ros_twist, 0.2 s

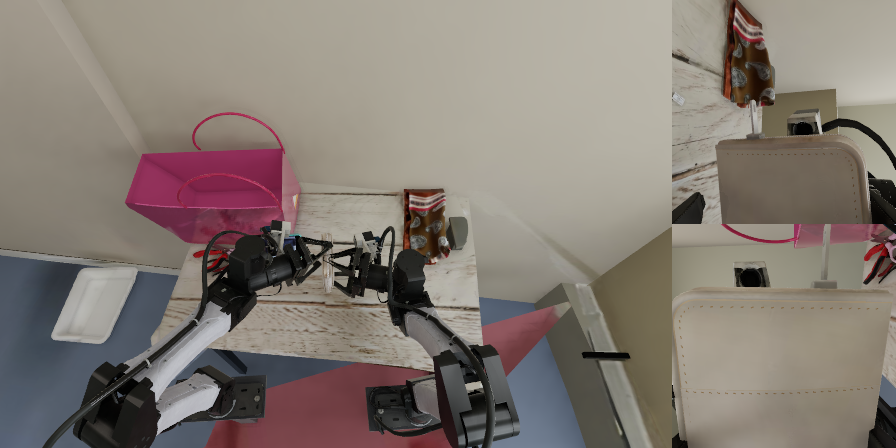R 253 -18 226, 17 98 -1, -3 0 -100, 80. L 286 2 226, 50 -83 -25, -2 -30 95, 92. Camera -108 -47 944, 56 2 -83, 4 -100 0

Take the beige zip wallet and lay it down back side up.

right_twist: {linear: {x: 0.000, y: 0.000, z: 0.000}, angular: {x: 0.00, y: 0.00, z: 0.00}}
right_gripper: {position: 0.074}
left_twist: {linear: {x: 0.000, y: -0.014, z: -0.008}, angular: {x: -0.37, y: -0.05, z: 0.01}}
left_gripper: {position: 0.092}
